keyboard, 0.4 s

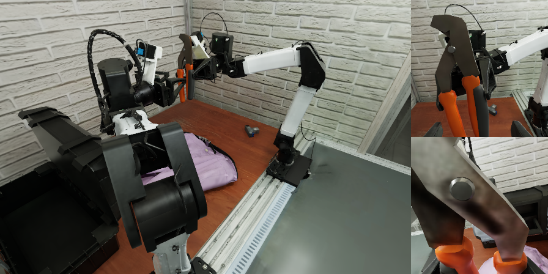R -60 222 656, -61 -2 -79, -78 20 60, 67. L -91 209 580, 63 -8 77, 77 7 -63, 61. Camera 606, 0 58 82, 100 0 0

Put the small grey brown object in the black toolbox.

R> d11 r35 s4 i3 e1 j6 x41
